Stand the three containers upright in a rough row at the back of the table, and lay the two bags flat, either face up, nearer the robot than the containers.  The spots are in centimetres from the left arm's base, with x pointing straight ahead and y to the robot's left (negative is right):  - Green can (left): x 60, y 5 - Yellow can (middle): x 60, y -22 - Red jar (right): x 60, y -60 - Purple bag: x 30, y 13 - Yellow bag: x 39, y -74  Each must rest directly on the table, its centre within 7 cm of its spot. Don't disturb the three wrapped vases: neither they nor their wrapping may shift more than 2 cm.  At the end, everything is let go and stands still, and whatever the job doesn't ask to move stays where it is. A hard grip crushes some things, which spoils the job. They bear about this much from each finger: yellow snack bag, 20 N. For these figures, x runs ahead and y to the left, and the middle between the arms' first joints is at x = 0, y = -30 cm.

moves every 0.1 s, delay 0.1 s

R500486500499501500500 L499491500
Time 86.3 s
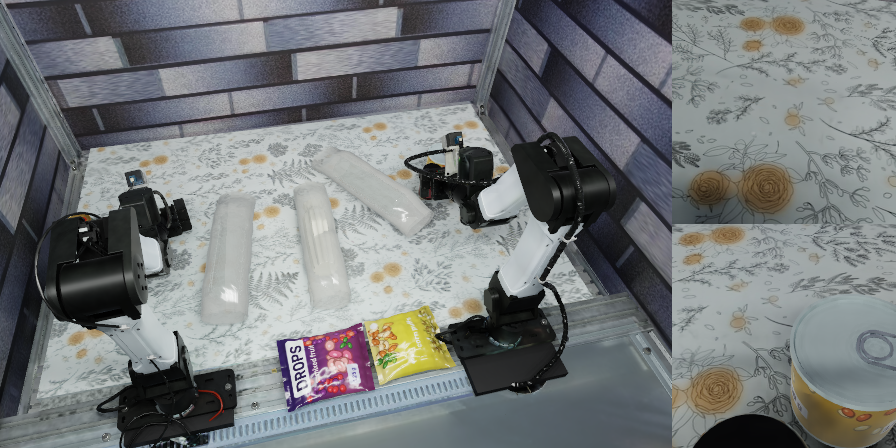C550 R563691455484541590598499518095 L403689421470544585594498535094

R501472501 L498482499499499500500
R503455505495507499500 L493471498498498499500
R505445510491513499500 L489459499498497499500
R507461506485518499485 L481455496496495498500
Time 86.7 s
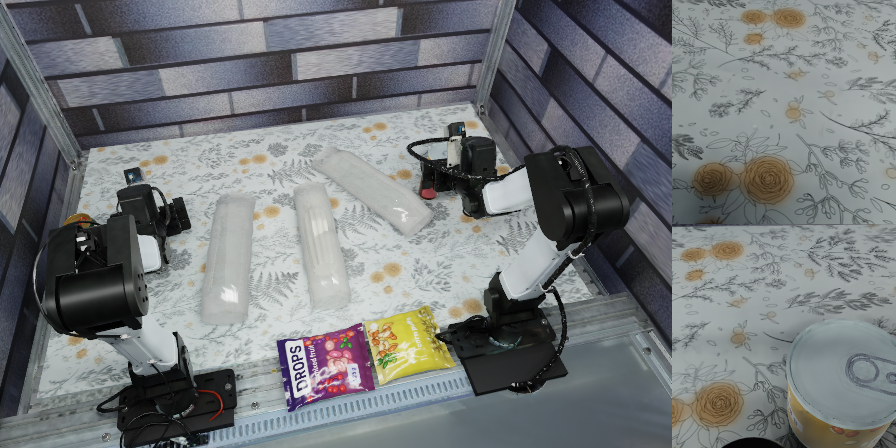C550 R563681456486541590599499516095 L403685420470546583594498535094

R509486498478521499485 L477461490491494497500
R511508489473523499492 L474473483487493495500
R511512487473525499500 L474483478484493494500
R508509485475525500500 L475491474483493493500
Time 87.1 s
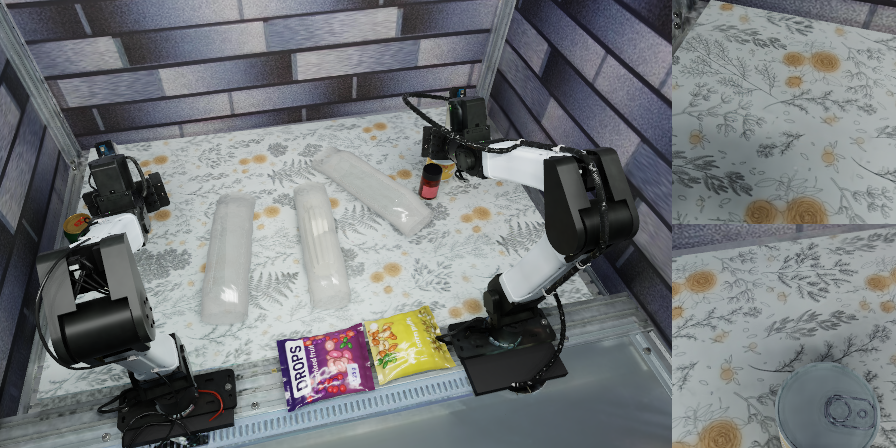C550 R563670460499553585600501500081 L394671419463550578590499543094

R506505484477526501500 L477493473483493492500
R503501481478526502500 L478491472484493492500
R501498479479526503500 L479491472484493492500
R498499475479526503500 L480498471484493491500
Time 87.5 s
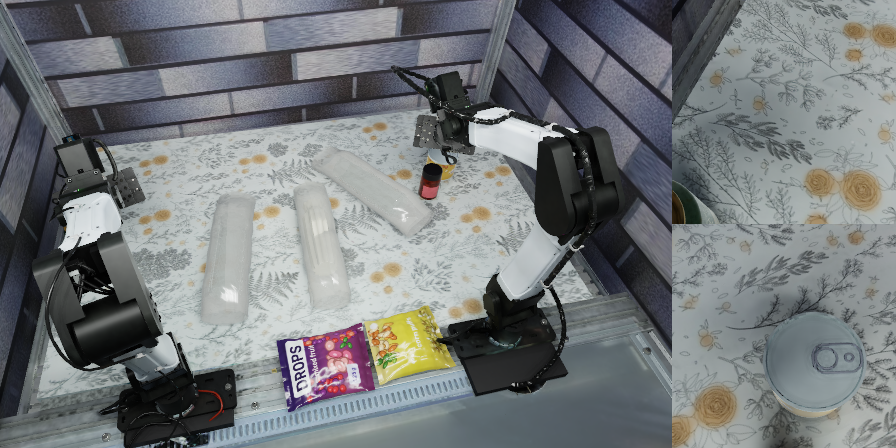C550 R561669458513570570598502479081 L385667412460563566585499552094

R496500473480526503500 L481506470484494490500
R499503476484520501500 L489509477488496492500
R498507475485519501500 L494509481490498493500
R498510475486518501500 L496507486493499495500
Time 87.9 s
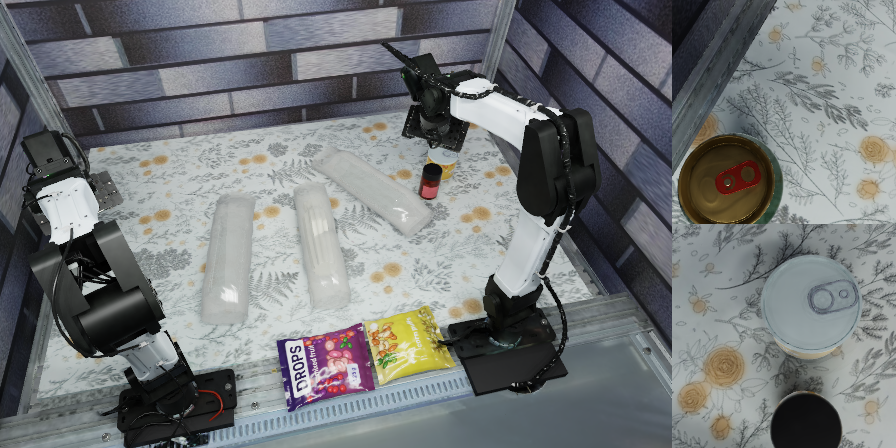C550 R557668454521581555592503460081 L378669403460575553580500560094

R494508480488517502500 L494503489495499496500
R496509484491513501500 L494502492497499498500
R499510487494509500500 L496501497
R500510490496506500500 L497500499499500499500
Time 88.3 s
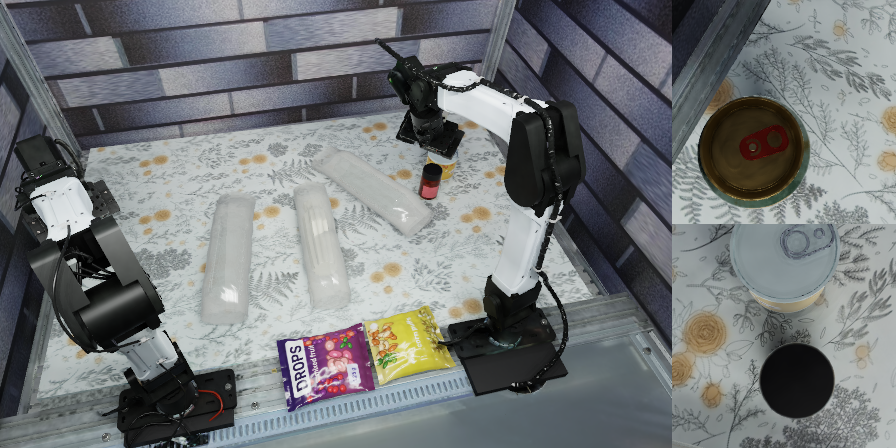C550 R554670450525587543585501448081 L377672400462579548579501561094

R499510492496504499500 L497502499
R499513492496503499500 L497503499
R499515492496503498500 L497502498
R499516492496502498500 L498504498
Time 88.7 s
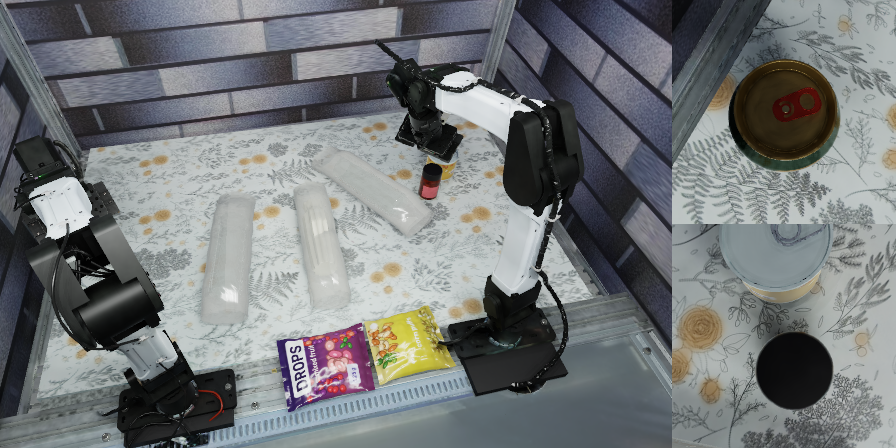C550 R554672449525588541583502445081 L376673399463580547579501562094

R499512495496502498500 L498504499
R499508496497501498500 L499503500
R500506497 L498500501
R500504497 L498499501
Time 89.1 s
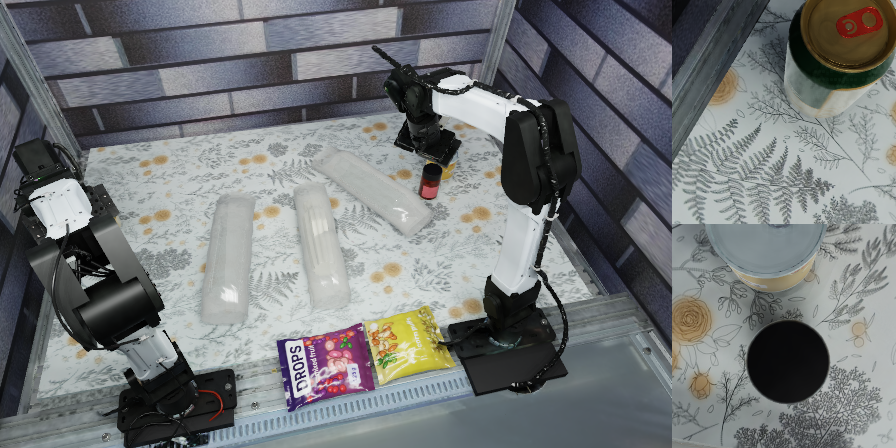C550 R554674448526588539583501444081 L376674399463581546579501562094

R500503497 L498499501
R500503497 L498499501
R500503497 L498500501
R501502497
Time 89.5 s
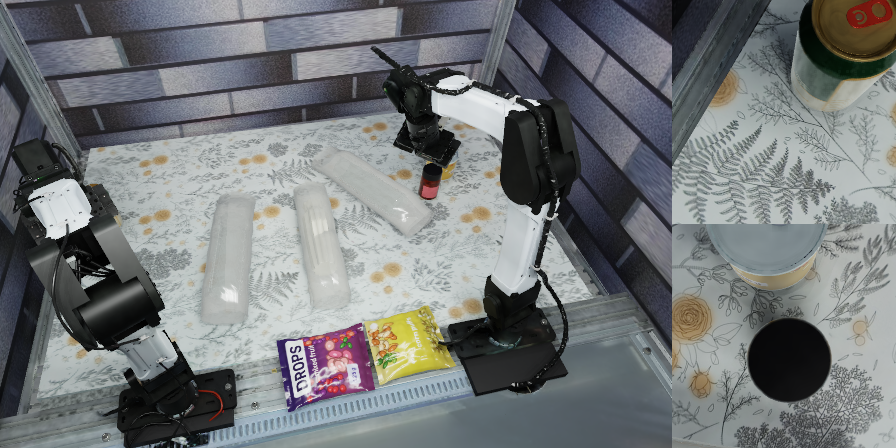C550 R553675448526588539583500444081 L376674399463580547579500562094

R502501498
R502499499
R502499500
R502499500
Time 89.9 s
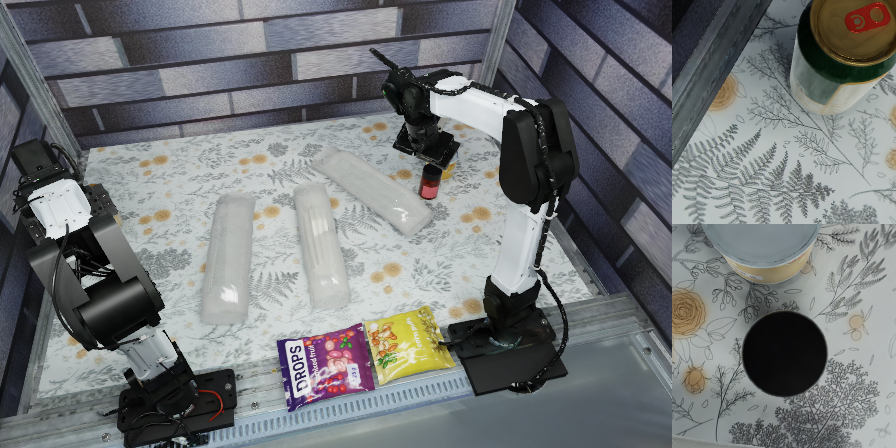C550 R553676447527589537582499443081 L376674399463580547579500561094

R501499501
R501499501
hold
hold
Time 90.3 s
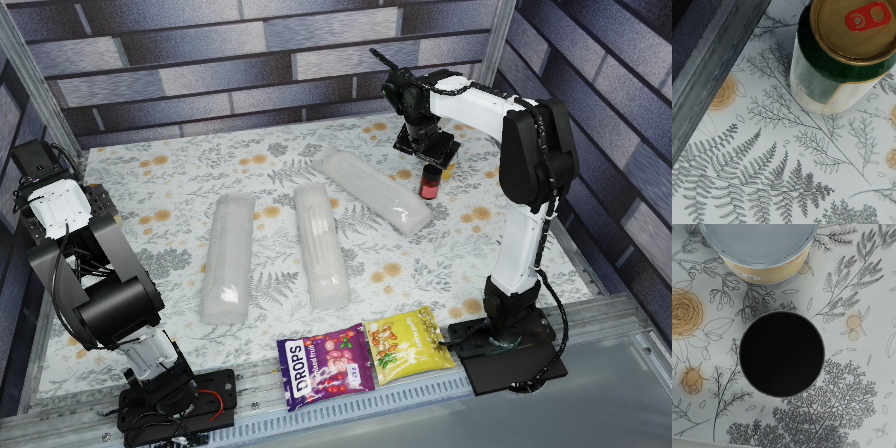C550 R554676447527589537582499443081 L376674399463580547579500561094

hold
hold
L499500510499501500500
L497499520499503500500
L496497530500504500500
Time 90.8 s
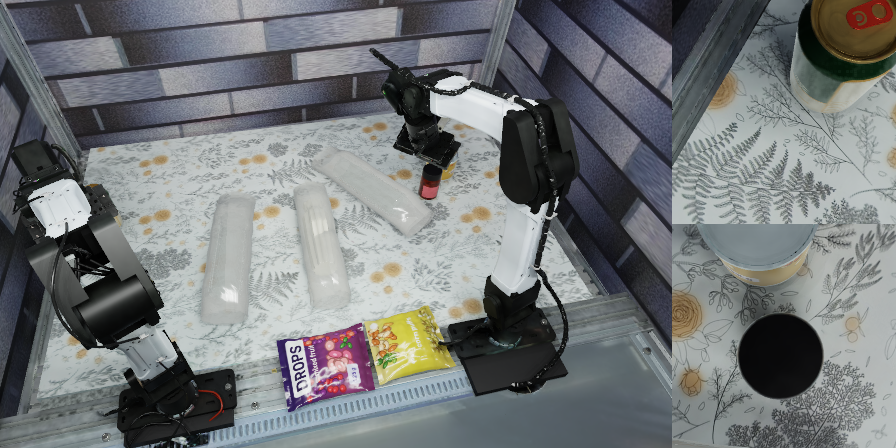C550 R554675447528589537582498443081 L375675399464581546579500561094

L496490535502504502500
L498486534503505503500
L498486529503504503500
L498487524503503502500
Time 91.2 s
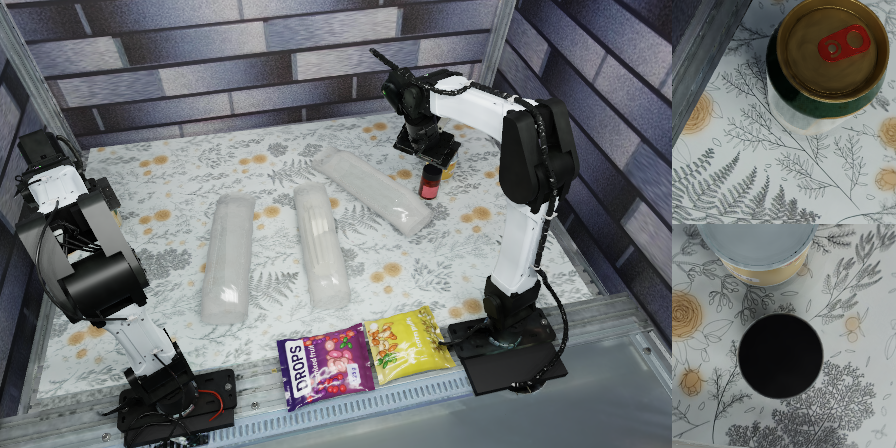C550 R554675447528589537582498443081 L374677407467582546582500558094

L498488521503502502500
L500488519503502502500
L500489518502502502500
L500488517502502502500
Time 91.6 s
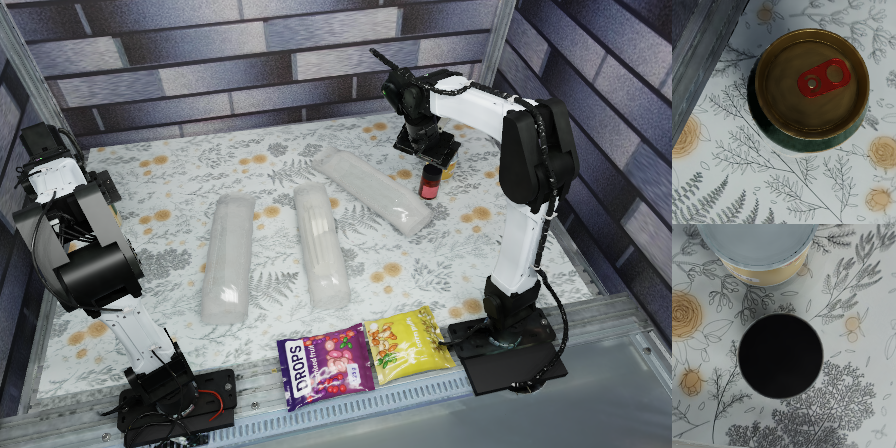C550 R554675447528589537582498443081 L374677412468582547583500556094

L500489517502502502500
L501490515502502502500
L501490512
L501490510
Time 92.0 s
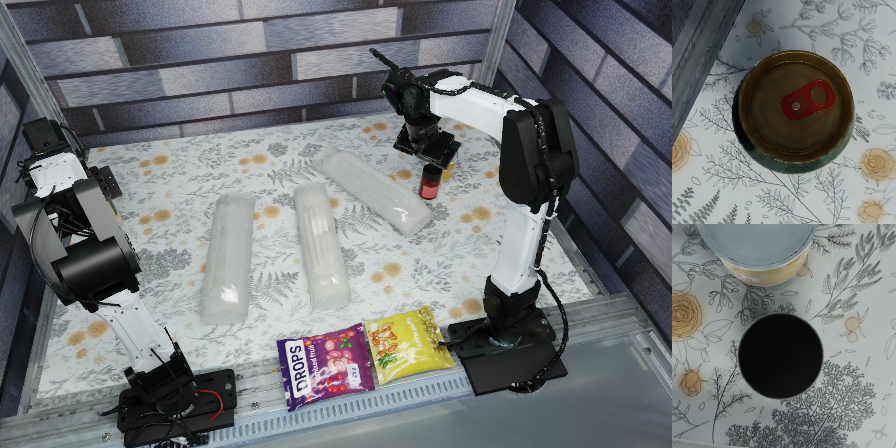C550 R554675447528589537582498443081 L373676415468582548583500555094

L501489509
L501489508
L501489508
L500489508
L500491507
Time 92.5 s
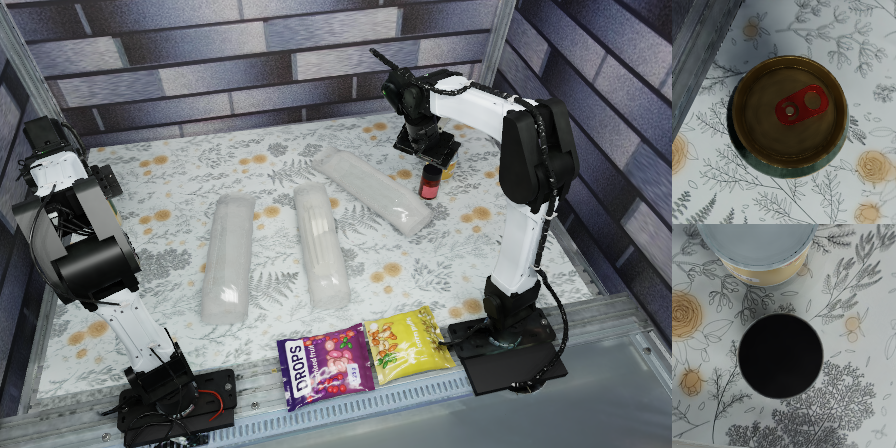C550 R554675447528589537582498443081 L374675416468581549584500555094

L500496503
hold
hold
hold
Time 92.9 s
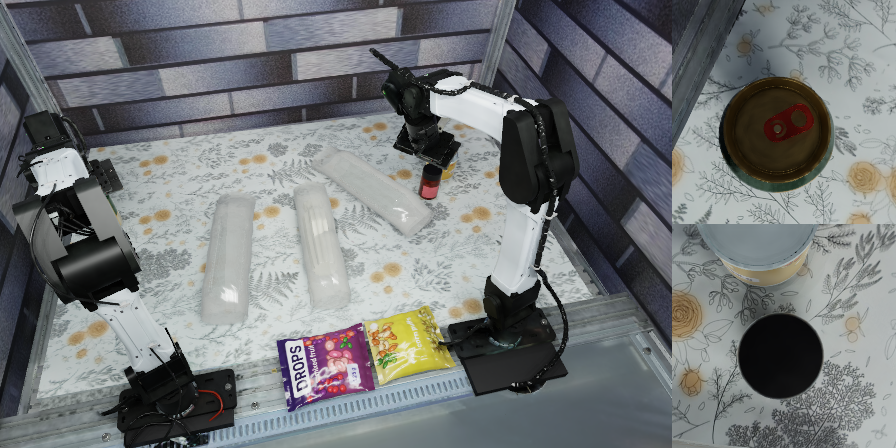C550 R554675447528589537582498443081 L374674417468580550584500554094

R502510504 L497510504
R504520507 L494520509
R509534511 L490530515
R512544513 L488536519
R511538513 L490530515
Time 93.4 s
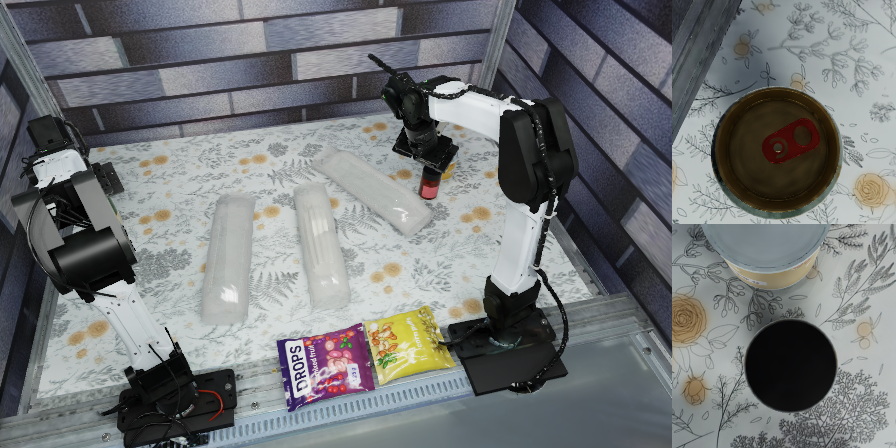C550 R554681449527588538582499443081 L372679420468581549584500554094

R510536516 L489530516
R508536518 L488530518
R508532515 L490525515
R508532512 L490523514
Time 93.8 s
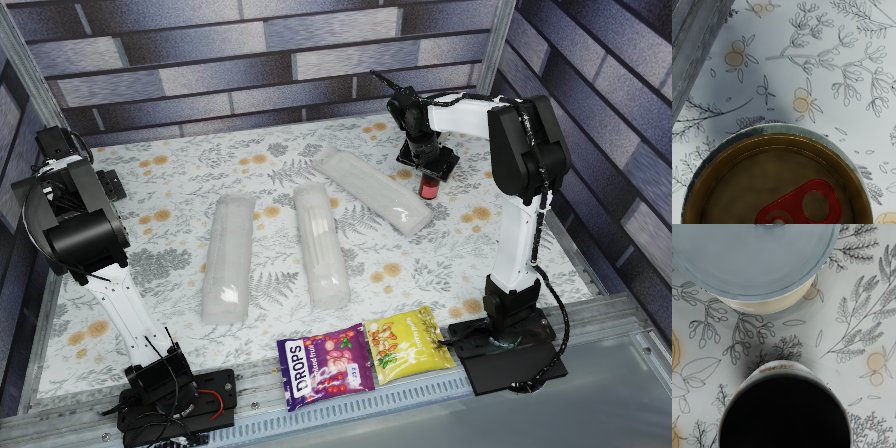C550 R558691454529588538582498443081 L368690426469582549584500554094

R506528511 L490516515
R504521507 L492508513503500502500
R502516503 L494502509
R501510500 L496497505
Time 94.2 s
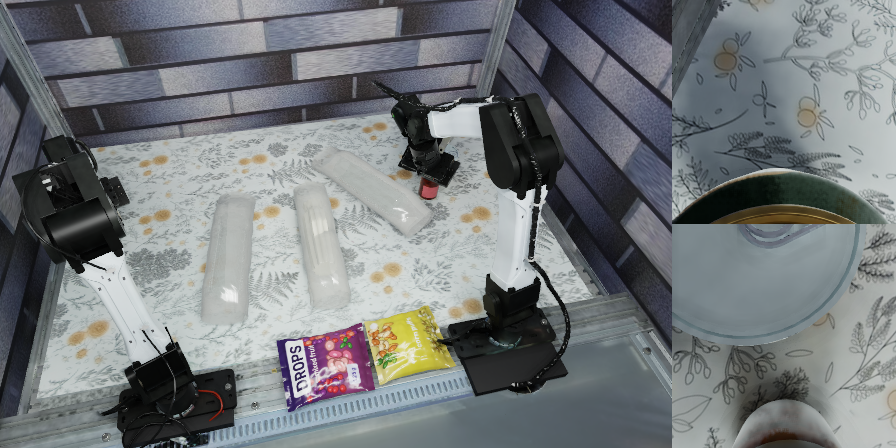C550 R560698457529588539582499443081 L366697429469582548584500554094

R500508498 L497495504
R501508497497499502500 L498496503
R502508496497499502500 L498497502
R502508496497499501460 L499498501501499500460
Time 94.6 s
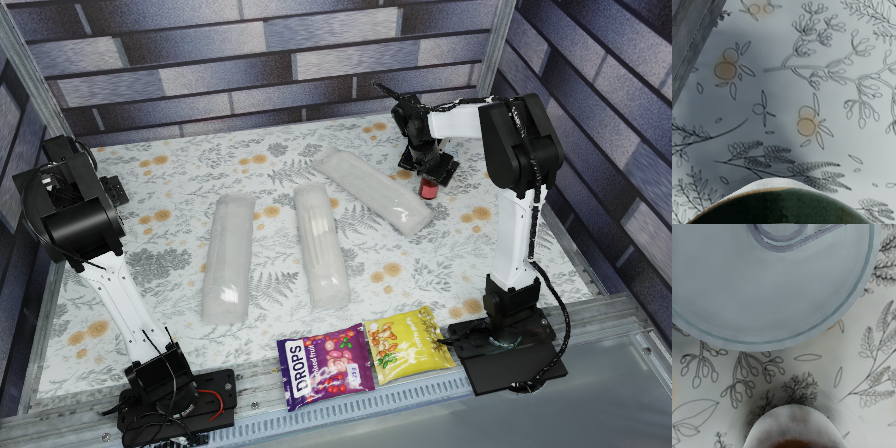C550 R559698458527588540582500443081 L366696429468581549584500554094

R502506497498500500460 L499498501501499500460
R500503499499500500472 L500499500500500500476
R500502499499500500487 L499499499500499500488
R500502499499500500487 L499499500500500500488
